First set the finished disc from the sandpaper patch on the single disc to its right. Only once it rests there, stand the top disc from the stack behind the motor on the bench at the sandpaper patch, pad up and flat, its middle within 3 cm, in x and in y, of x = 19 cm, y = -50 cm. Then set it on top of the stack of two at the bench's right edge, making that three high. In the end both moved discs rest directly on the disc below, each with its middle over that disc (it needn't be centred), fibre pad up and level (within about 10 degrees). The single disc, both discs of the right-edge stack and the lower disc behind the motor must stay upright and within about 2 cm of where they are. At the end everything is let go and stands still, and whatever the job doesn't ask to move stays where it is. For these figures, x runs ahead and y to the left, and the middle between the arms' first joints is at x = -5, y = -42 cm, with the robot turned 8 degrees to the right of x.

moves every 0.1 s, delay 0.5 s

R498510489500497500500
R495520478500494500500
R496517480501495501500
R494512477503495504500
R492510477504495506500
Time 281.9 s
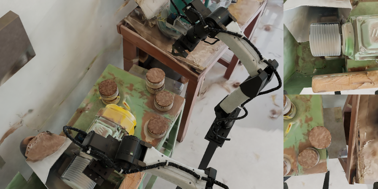C559 R535754460459587526554501584094 L464756343458587525551500586094

R491518471503493505500
R492511480503496504500
R491511482503496505500
R490513480503496505500
R490521473503494505500
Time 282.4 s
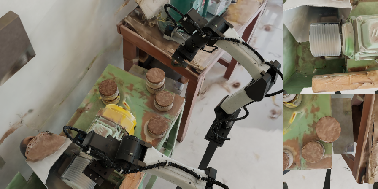C559 R534763452460590520547502588094 L464756343458587525551500586094

R492512480503496505500
R491511482503497506500
R489513480503497506500
R489520473502495505500
R491513481502497505500
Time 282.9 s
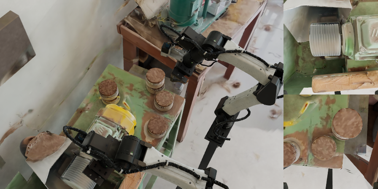C559 R532773440459590515537502593094 L464756343458587525551500586094

R489512483502498506500
R488514480502498506500
R488520473501495506500
R490513481501498506500
R488513484501499507500
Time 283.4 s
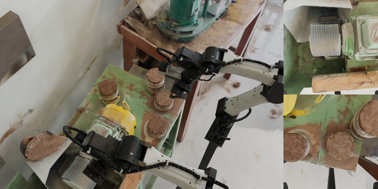C559 R531784429458590510526501597094 L464756343458587525551500586094

R486515482501498507500
R486522477501496506500
R488516483501498506500
R487514487500501506500
R486514489500503506500
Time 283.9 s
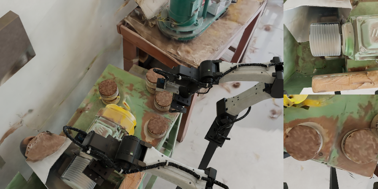C559 R529793419457590507517500598094 L464756343458587525551500586094

R487516489500503505500
R489515490500503504500
R489509493500504505500
R489506495500503505500
R490505496501503504500
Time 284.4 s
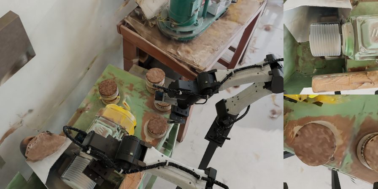C559 R527802412455589505511500599094 L464756343458587525551500586094

R492505497501503504500
R493506497501502503500
R494506497500502503500
R494506497500502503500
R494503498500502503500
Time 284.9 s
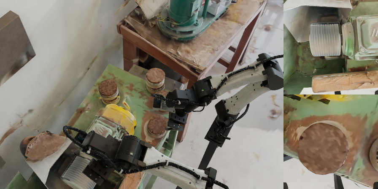C559 R525809408454589505512501599094 L464756343458587525551500586094

R495501499501502503500
R495499500501502503500
R496499500
R497499500
R498499500
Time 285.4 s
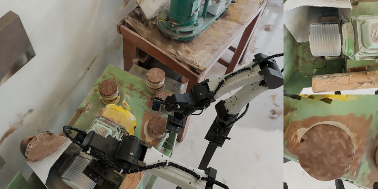C559 R524812406454589505512501599094 L464756343458587525551500586094

R498499500
R498499501
R498499501
R498499501
R498499501
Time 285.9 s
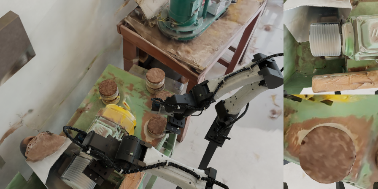C559 R524812406453588505513501599094 L464756343458587525551500586094

R498499501
R498499500
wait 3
R496507498
R492514496
R488522498
R485523500
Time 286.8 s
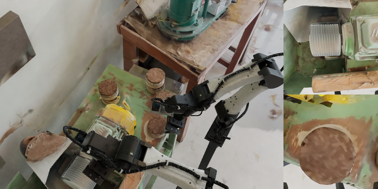C559 R523812406452587506514500599094 L464756343458587525551500586094

R485514500
R484511500499500503500
R484509501499499503500
R487511502
R490511503
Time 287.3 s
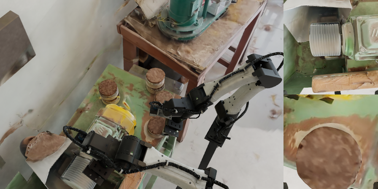C559 R522818406454588507514499599094 L464756343458587525551500586094

R492506501
R492505501
R493505501
R494508502
R495509502
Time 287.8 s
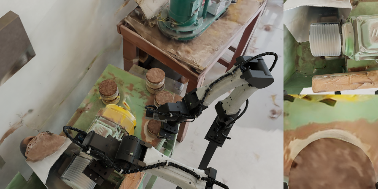C559 R518824405453588507515499599094 L464756343458587525551500586094

R495508501
R496505500
R497502500
R498501500
hold
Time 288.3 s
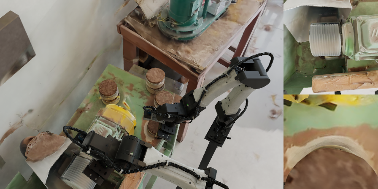C559 R516826406452587508515499599094 L464756343458587525551500586094

hold
R500502500
R500502500
hold
hold
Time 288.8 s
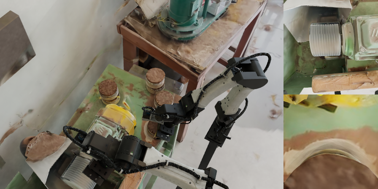C559 R514827406452587508515499599094 L464756343458587525551500586094

hold
hold
R500500500499499500495
R500499500499500500495
R500499500500500500490
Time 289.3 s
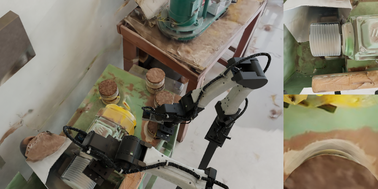C559 R514827406452587508514499599094 L464756343458587525551500586094

R500499500500500500490
R500488500500500500490
R500476500500500500490
R500458501500500500495
R499440501500500501495
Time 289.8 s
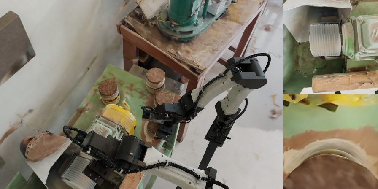C559 R514828406452588506513500599088 L464756343458587525551500586094

R500438510500501502495
R507447519500501500505
R513471518501500497500
R514485509501499496500
R509491500501498497500
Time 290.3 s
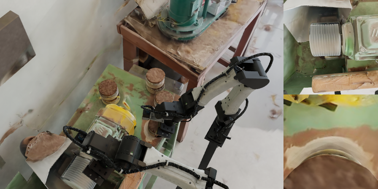C559 R515823406453588506513500599084 L464756343458587525551500586094

R504489498
R501487498
R499486498
R499486498
R498486498
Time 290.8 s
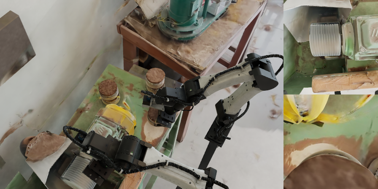C559 R515810411452588508515500599084 L464756343458587525551500586094

R498486498
R498486498
R498486498
R498486498
R498486498500499503500
R498489499
R499495499
hold
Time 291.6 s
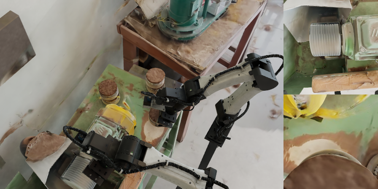C559 R516811412454589508515499599084 L464756343458587525551500586094

hold
R504499513500504500500
R508499526500507500500
R511499538500511500500
R515501544500512499500
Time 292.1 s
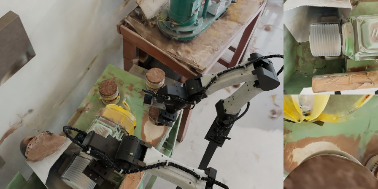C559 R516807411452587507514500599084 L464756343458587525551500586094

R516506537500509498500
R517511534500509497500
R517514530499508497500
R516516527499507497500
R513520519499505497500
R509522511
R505522507
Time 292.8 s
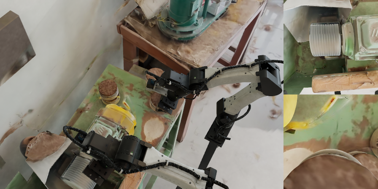C559 R518804427451586515530500595084 L464756343458587525551500586094

R502520507499501501500
R499516506
R498516503
R498517502
R499519502
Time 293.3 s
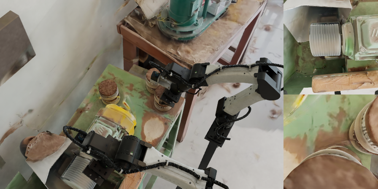C559 R523808436456588519538499592084 L464756343458587525551500586094

R500520502
R500518502
R499514501
R499512501
R500511501
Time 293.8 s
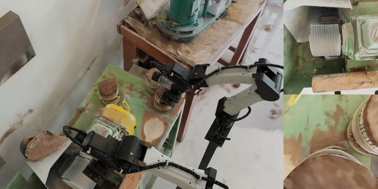C559 R523811437455587519539500592084 L464756343458587525551500586094

R501512501
R501512500
R501512500
R501512500
R501512500
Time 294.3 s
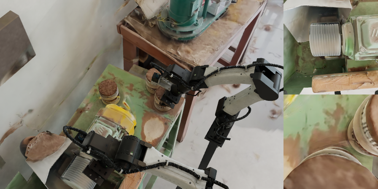C559 R523813438455587519539500592084 L464756343458587525551500586094

R501512500
R502510500
R500505501
hold
hold
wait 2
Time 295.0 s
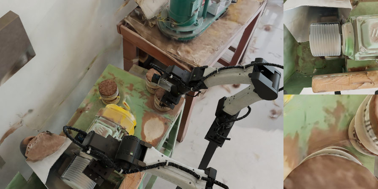C559 R523815437455588519539500592084 L464756343458587525551500586094

R501502500
R502502500
R502502500
R502502499
R502502499
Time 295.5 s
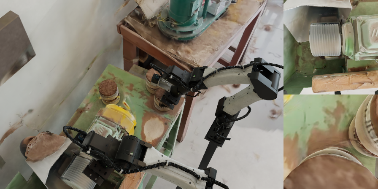C559 R523816438455587519539500592084 L464756343458587525551500586094

R502502499
R501502500500500499514
R500502500500500499510
R500489500500499499508
R500476500
R500455500500497499500
R499435500501496500500
R487433500501494500500
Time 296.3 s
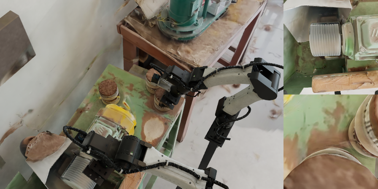C559 R523816438455587519539501592089 L464756343458587525551500586094

R478442499500493498500
R471469498498493495500
R468490497497494493500
R467501496498494493500
R477498494499495496500
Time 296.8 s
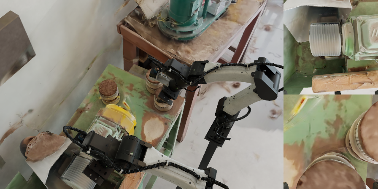C559 R519804439452586519537500593093 L464756343458587525551500586094

R472493496500495498500
R466490497500496500500
R456490499500495500500
R468493497500496500500
R468494497500496500500
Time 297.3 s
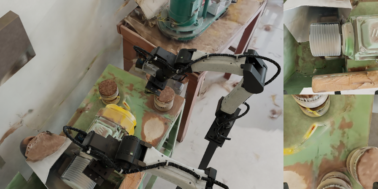C559 R506795442454587516533500594093 L464756343458587525551500586094

R464493497500495501500
R454493498500495501500
R466496497500495500500
R472500496500496500500
R477502495500497500500
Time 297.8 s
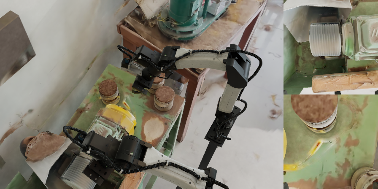C559 R493795443455588514530500595093 L464756343458587525551500586094

R474502495500497500500
R475503495501497500500
R478500495501497501500
R482499495
R483497496501498502500
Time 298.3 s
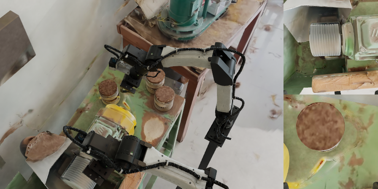C559 R481796444454588513527501596093 L464756343458587525551500586094

R484497496501498502500
R483498496
R484499495
R484499495
R486497495
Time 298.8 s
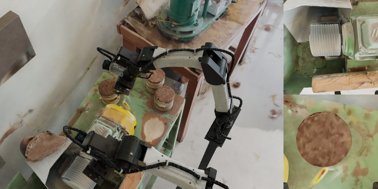C559 R475800445455589512526501597093 L464756343458587525551500586094

R488494495
R490492495
R490492495
R491493495
R491493495
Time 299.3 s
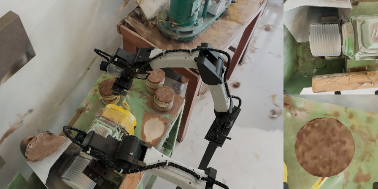C559 R472802445455589511526501597093 L464756343458587525551500586094

R491493495
R491493495
R491493495
R493494495
R496497497
R496498497
R496497497
R496498497
R496497497
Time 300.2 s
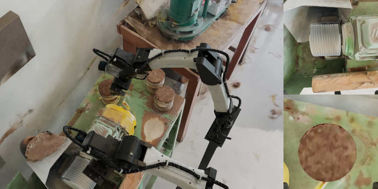C559 R471801444454588511525501597093 L464756343458587525551500586094

R496498497
R496498497
R496498497
R496497497
R496498497
R497498497
R498499498
R498498498
R498498499
R498498498
R498498498
R498498498
R498498498
R498499498
R498499499
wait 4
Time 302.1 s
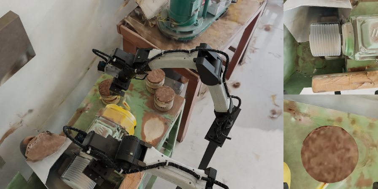C559 R470801444453588511525501597093 L464756343458587525551500586094

R498508502
R494515503
R489523504
R485525505
R487517504
R487512504501500503500
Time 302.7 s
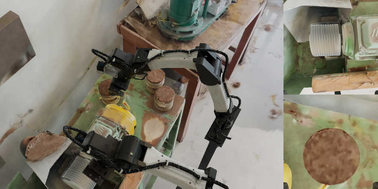C559 R469801444453587511524501597093 L464756343458587525551500586094

R487508504501500504500
R487509504501500503500
R489510504
R491506503
R492503503
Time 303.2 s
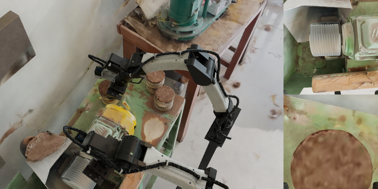C559 R467810444456589510524501597093 L464756343458587525551500586094

R492502503501500503500
R491504503501500503500
R492507503
R493507503
R494504502
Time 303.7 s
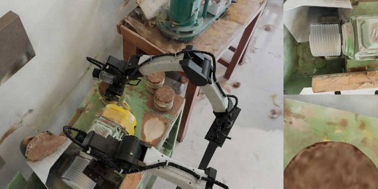C559 R464814445456589511524501597093 L464756343458587525551500586094

R495500502
R496499502
R496499502
R497499502
R497499502
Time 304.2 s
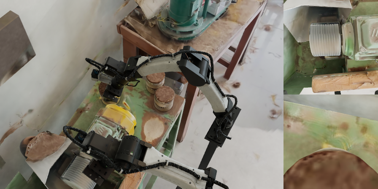C559 R462817445455589511524501597093 L464756343458587525551500586094

R497499502
R497499502
R497499502
R497499502
R498499502
R498500501
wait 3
R500500501500500500495
R500499501500500500495
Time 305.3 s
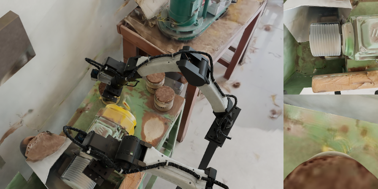C559 R461817446454588511524501597093 L464756343458587525551500586094

R500499500500500500490
R501500500500500500490
R501490500500500500490
R501480500500500500490
R502463500500500500495
R506451499500500499495
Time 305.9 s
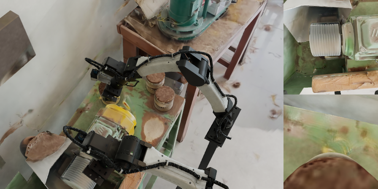C559 R461817446453588511524501597087 L464756343458587525551500586094

R517451494499500498495
R529455489499500497505
R530467489499500497500
R523472491
R517481493
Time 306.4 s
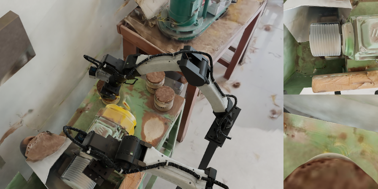C559 R458811446451587512524501597084 L464756343458587525551500586094

R516489494
R515491494
R514490495
R514490495
R514490495
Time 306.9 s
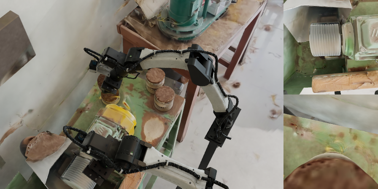C559 R461801445452587511524501597084 L464756343458587525551500586094

R514490495
R514490495
R514490495
R512490495
R507490497
R503495498
R502500499
R502501499
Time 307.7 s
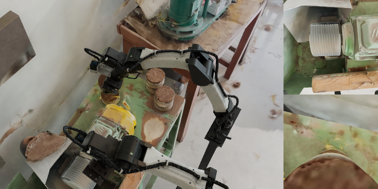C559 R463801445453588511524501597084 L464756343458587525551500586094

hold
R515501493
R528501486500499499500
R527498486
R523491486501499504500
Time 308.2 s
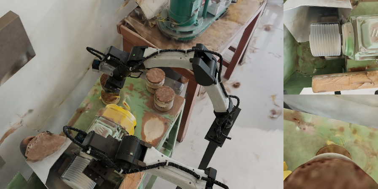C559 R465798444453587511524501597084 L464756343458587525551500586094

R523491487501499505500
R530496484501499504500
R518495490501500504500
R516494488501500505500
R518495487501500505500
R528499482501500504500
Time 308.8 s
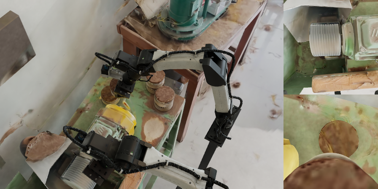C559 R477799438456589509521501598084 L464756343458587525551500586094

R518497488501501504500
R515495487501501504500
R515497484501501504500
R524501477
R517499484501501503500
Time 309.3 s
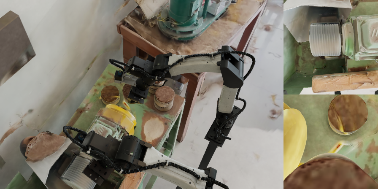C559 R490799431456589507518501598084 L464756343458587525551500586094

R515498484501502503500
R517501482
R524505474501502500500
R517503482
R515515489501503499500
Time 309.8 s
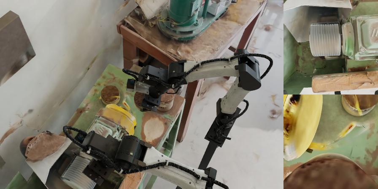C559 R501798421454589505514501599084 L464756343458587525551500586094

R513528492501504499500
R514538489502503499500
R504538492501503502500
R492535499501504505500
R485533504501505507500
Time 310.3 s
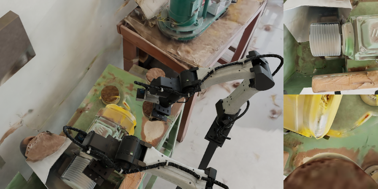C559 R509797411451587504510502599084 L464756343458587525551500586094

R483522503501504507500
R484522503501504506500
R485520502501503505500
R487522503501503504500
R489521503501503503500
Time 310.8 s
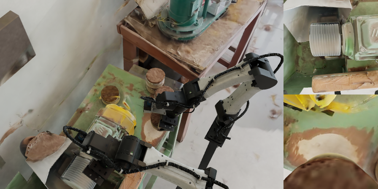C559 R517813407457590504510500599084 L464756343458587525551500586094

R489516503501503503500
R489513503501502503500
R491512503501502503500
R493514503501502502500
R494515503501502502500
